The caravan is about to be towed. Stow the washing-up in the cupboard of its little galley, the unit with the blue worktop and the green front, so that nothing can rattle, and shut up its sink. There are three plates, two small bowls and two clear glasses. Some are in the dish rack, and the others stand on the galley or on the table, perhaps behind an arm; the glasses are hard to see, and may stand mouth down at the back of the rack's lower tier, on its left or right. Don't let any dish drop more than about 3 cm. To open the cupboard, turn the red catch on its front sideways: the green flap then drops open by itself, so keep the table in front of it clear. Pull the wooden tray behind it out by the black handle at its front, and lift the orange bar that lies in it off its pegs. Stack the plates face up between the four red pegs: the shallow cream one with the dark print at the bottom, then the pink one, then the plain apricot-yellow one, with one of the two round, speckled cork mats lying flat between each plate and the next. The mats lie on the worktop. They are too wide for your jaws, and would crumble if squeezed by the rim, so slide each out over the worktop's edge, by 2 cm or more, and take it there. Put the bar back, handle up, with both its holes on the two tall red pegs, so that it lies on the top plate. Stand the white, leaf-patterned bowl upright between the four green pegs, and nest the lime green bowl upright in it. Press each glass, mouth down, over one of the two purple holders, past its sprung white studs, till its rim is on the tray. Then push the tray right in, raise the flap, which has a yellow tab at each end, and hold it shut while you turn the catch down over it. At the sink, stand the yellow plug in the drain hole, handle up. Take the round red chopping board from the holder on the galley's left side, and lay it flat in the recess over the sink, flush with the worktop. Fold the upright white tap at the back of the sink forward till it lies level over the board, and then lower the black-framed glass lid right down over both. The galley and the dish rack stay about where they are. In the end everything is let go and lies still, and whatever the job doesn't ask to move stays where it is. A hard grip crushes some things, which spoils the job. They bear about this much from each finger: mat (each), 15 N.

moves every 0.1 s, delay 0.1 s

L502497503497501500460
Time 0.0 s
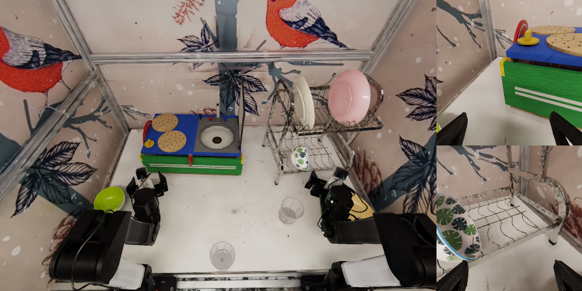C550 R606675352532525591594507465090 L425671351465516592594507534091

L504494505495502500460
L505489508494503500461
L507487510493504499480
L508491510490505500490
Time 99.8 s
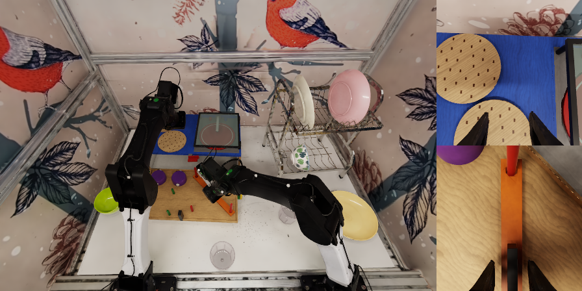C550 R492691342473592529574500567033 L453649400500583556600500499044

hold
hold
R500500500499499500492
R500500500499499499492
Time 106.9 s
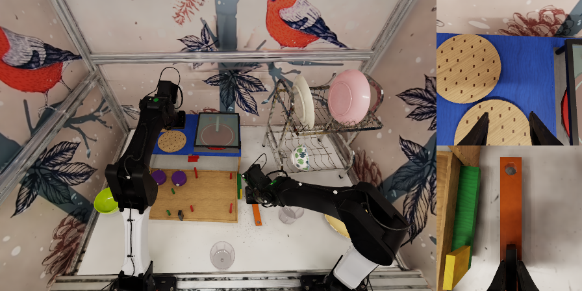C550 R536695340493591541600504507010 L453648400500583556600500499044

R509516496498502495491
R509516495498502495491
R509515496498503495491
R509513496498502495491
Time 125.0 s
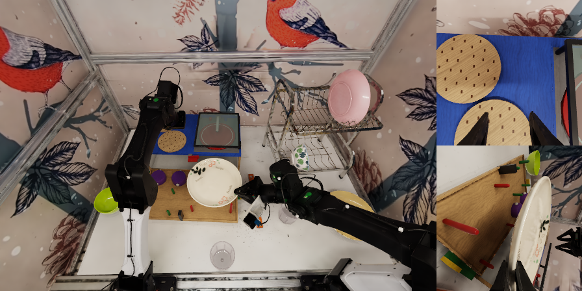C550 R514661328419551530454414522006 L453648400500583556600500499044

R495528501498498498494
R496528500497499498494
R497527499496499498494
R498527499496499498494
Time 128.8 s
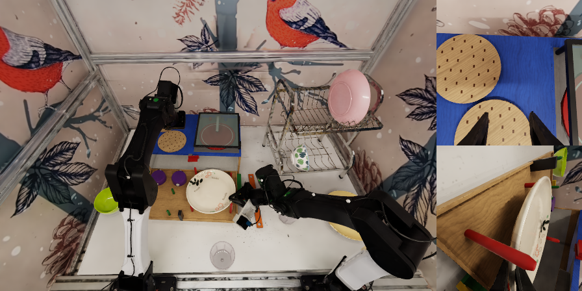C550 R511681331423559523446420526006 L453648400500583556600500499044

R504512507498503493494
R504514506497502492494
R505514504497502493494
R505511503497502494494
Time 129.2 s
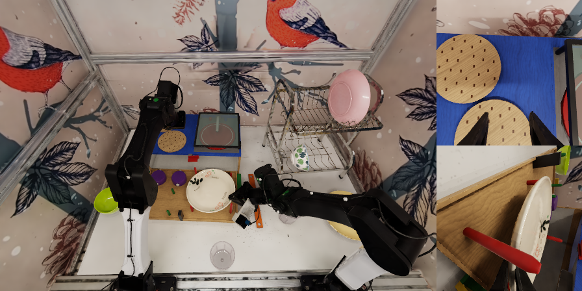C550 R510683332424561523445421526006 L453648400500583556600500499044

R504507502498502495494
R504506502498502495494
R504505502498501496494
R503505502498501496494
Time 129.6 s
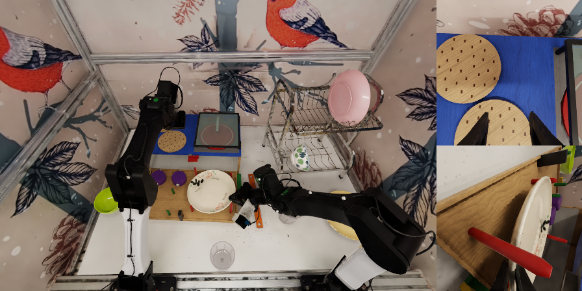C550 R511684332425562523443422527006 L453648400500583556600500499044

R502503503499501497494
R502501503
R501500503
hold
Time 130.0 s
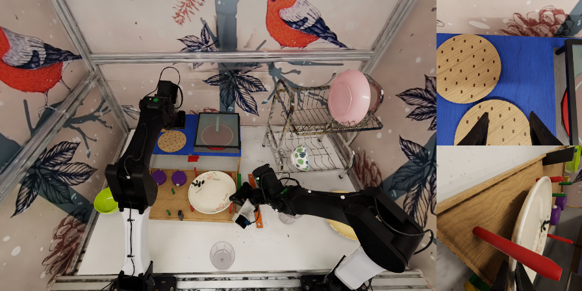C550 R511685332427565522441424528006 L453648400500583556600500499044

hold
hold
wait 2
R500500500500500500514
R500500500500500500513
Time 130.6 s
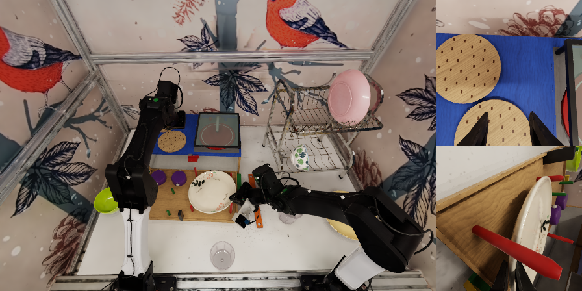C550 R511685333427565523441424528007 L453648400500583556600500499044

R500500499500500500511
R503505496
R504507495497501498500
R504506495497501498500
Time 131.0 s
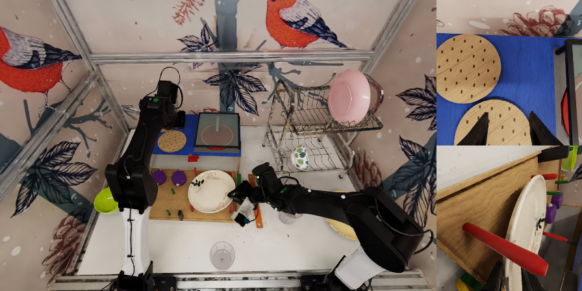C550 R510683334426563524442423527018 L453648400500583556600500499044

R511500493498500498500
R518494491498501498500
R522486489
R523479488
R519477488
R516482486495499497500
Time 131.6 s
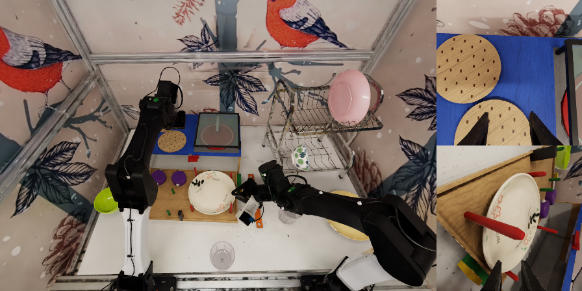C550 R515674333425561527444421525018 L453648400500583556600500499044

R515483486493499496500
R514477488493499497500
R513469487491502503513
R511464485489503508513
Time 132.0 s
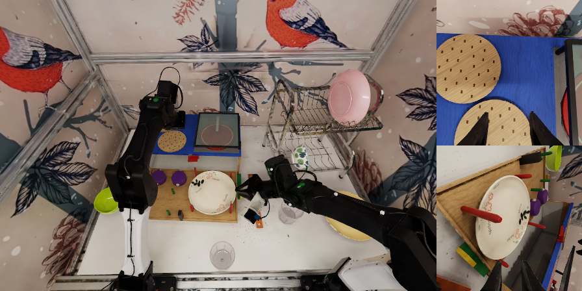C550 R517667332425561526444421525021 L453648400500583556600500499044

R508477485488503507507
R506476488485505510500
R504474490483507513500
R507465493482509517500
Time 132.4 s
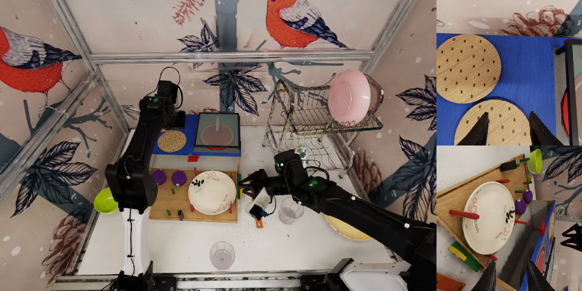C550 R519657331420554525453417531030 L453648400500583556600500499044

R507456496482510519500
R505468497486507515500
R506467500486507514500
R508466502485508515500
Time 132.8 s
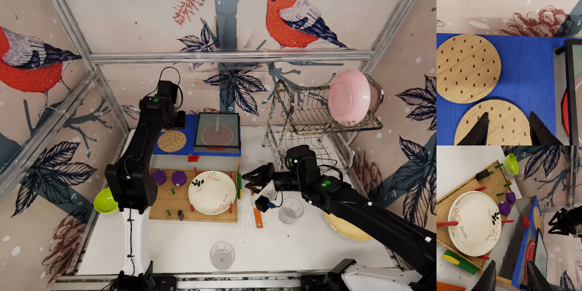C550 R521646330414544526470415544030 L453648400500583556600500499044

R509468503487507513500
R511462504488507514500
R512461505487508515500
R512464505487508514500
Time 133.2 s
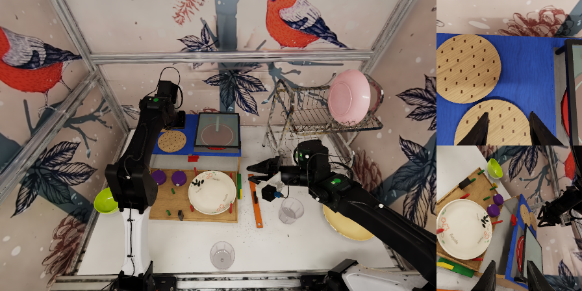C550 R524636333411535530485417553030 L453648400500583556600500499044

R514462505488508514500
R516460506487508514500
R517461507488508514500
R519461507488508514500
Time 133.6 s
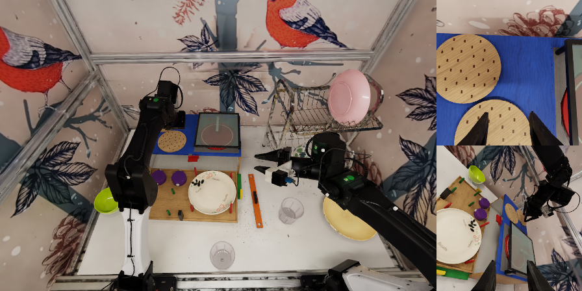C550 R529622336410524536504421561030 L453648400500583556600500499044

R520461506488507514500
R521461507487508514500
R522460507488508514500
R523461506488508515500
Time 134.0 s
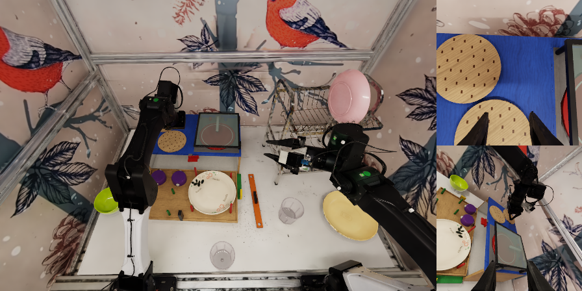C550 R535612339410516541517426565030 L453648400500583556600500499044

R524461507487508515500
R526461506487508515500
R526461506488508515500
R527463506488508515500
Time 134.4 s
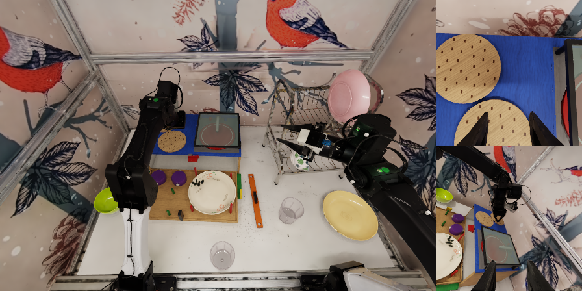C550 R544598343413506549535436569030 L453648400500583556600500499044

R518475503490505511500
R519475503489506511500
R522474504489506512500
R529468507488509514500
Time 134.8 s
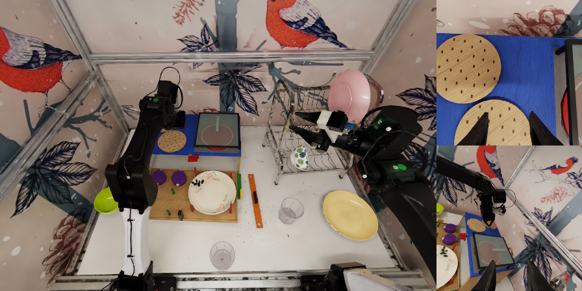C550 R550590344415501553544443570030 L453648400500583556600500499044

R521478506490506511500
R521479506489506512500
R524480508488506514500
R531475511487508515500
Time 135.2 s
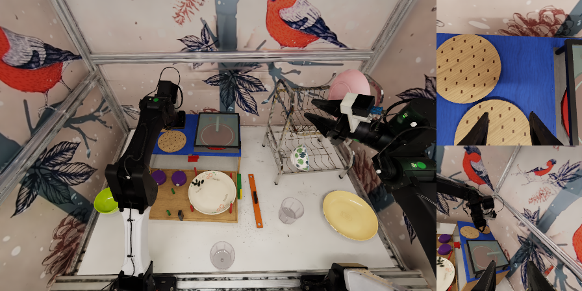C550 R557580345419495558553452570030 L453648400500583556600500499044

R533473512487508517500
R534474513486508518500
R533478513486507518500
R534480514485506519500
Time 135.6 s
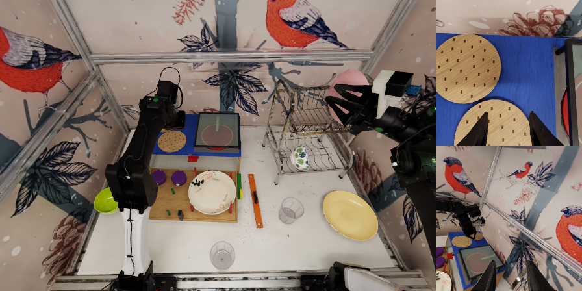C550 R567570347425488565564464567030 L453648400500583556600500499044

R536480514485506520500
R533484514486506519500
R536486515485505520500
R538487516485505521500
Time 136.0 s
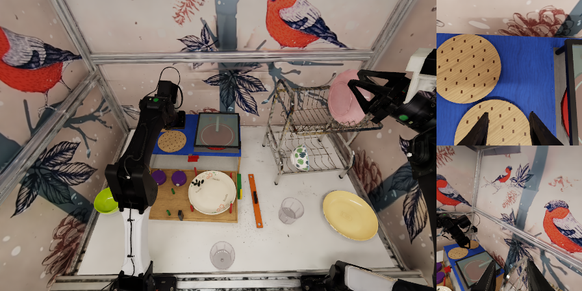C550 R579562349432483572573482566030 L453648400500583556600500499044

R535491516486504519500
R536495519486503521500
R538498520485503522500
R535499519487503520500
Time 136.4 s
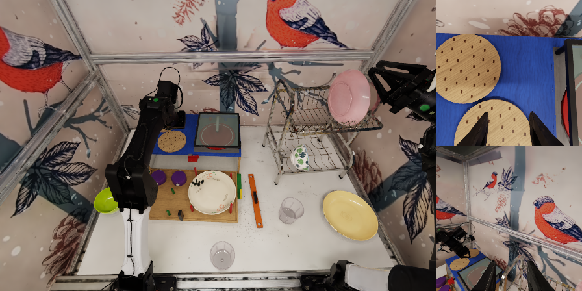C550 R588559353437481575577498564030 L453648400500583556600500499044

R536504521487502520500
R537507522487501521500
R534507521488501519500
R535513523487500520500
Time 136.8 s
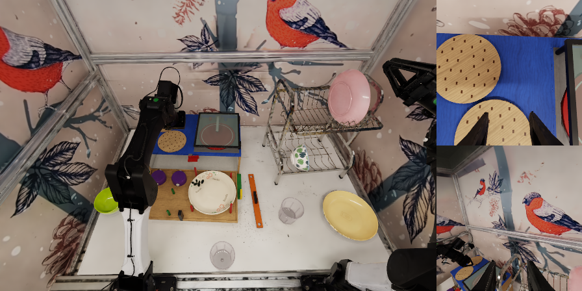C550 R599559358442479579577517562030 L453648400500583556600500499044

R534517523487500520500
R531517521489500519500
R530524523488499519500
R528531525487498519500
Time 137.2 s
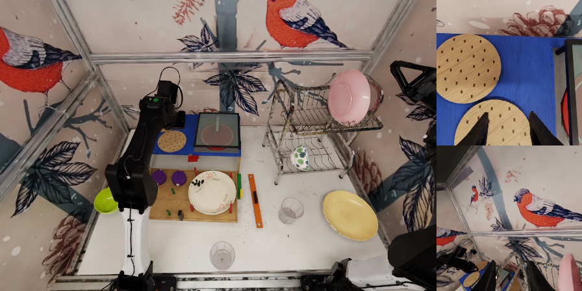C550 R607563363444479580572534560030 L453648400500583556600500499044

R528537526486498519500
R528544528485498520500 L500504505
R526546528485498519500 L500509509
R524544525487498518500 L500512512
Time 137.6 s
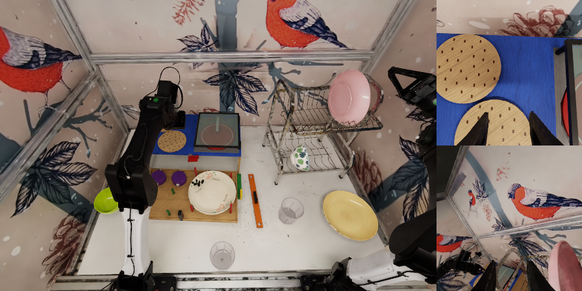C550 R613572369443479580564549559030 L453648400500582557600500499044

R519534520489499515500 L500514511
R517530517491499513500 L500517512
R515526515492500512500 L500515511
R516527515492500511500 L499513511
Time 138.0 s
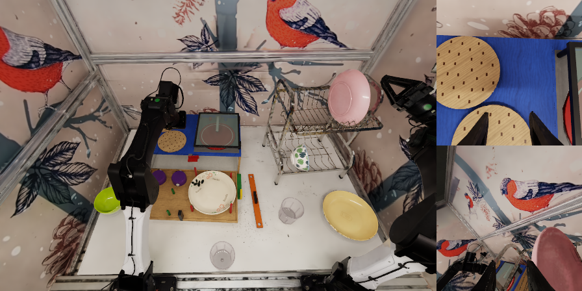C550 R617580374442480579556560556031 L454650402500583556600500499044

R516528515491501511500 L499512510
R516527514491501511500 L499511510
R514524512492501510500 L499511510
R514523512493501509500 L498511508
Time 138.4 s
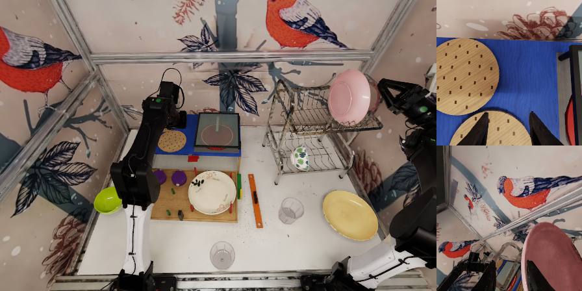C550 R618584376442480579552565555031 L454651403500582557600500499044

R514523512493502509500 L498511508
R514523512493502509500 L498510509
R514523512492502509500 L499510509
R513520511493502508500 L499510508
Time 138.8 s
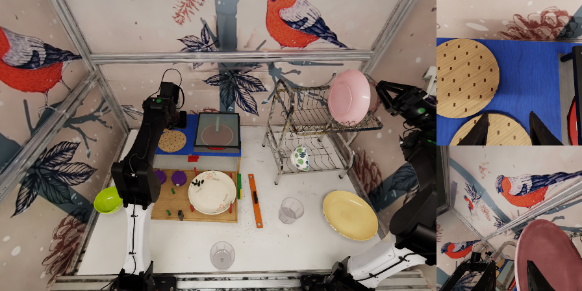C550 R619587377441480578549568555031 L454652404500582557600500499044

R512518510494503507500 L499510505
R511516509495503507500 L499509505
R511515508495503506500 L499509505
R511515508495503506500 L499508505
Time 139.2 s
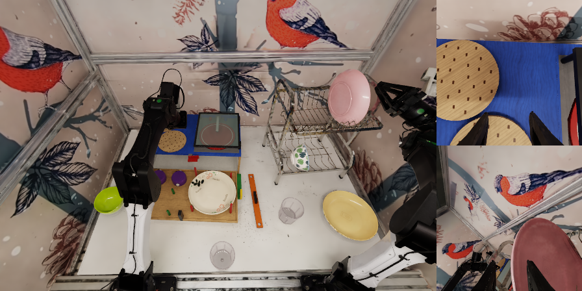C550 R620588378441480578548569554031 L454653405500582557600500499044

R511516509494503507500 L499508504
R510514508495503506500 L499505503
R509510507496503505500
R506504504498503504500
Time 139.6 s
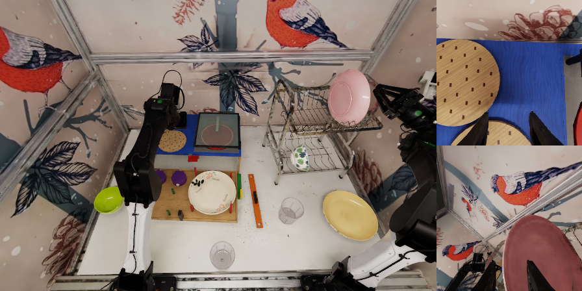C550 R621592379442481580546573551031 L453654406500583556600500500044

R503500502
hold
R500498499
R499497499
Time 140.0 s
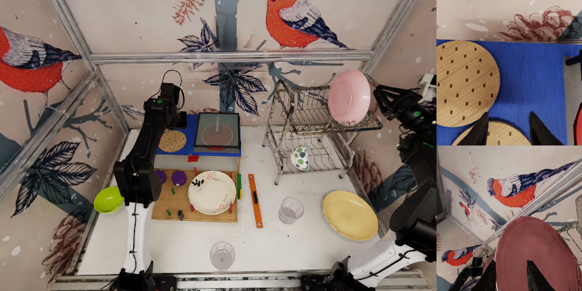C550 R623592380445481581545574549031 L453654406500582557600500499044

R498497499
R498498499
R498498499
R498498499
R498498498
R498498499
R498498499 L500505500
R498498499 L500510500498500500500
R499498499 L500510500
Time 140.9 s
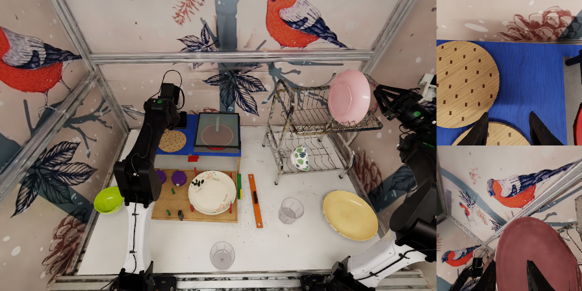C550 R623592380445481581545575549031 L453655406500582557600500499044

R499498499 L500510499
R499498499 L500510499498500500500
R499498499 L500510498
R499498499 L500508499498500500500
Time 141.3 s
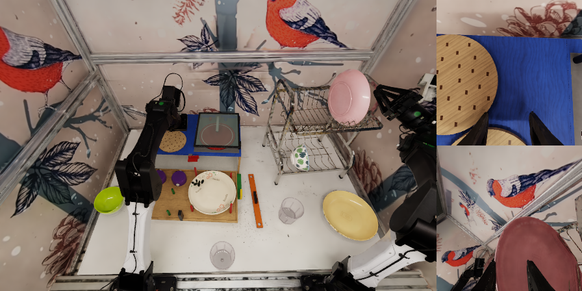C550 R623592380445481581545575549031 L453658406500584555600500499044

R499498499 L500510498
R499498499 L500509498498500500500
R499498499 L500508498
R499498499 L500507497
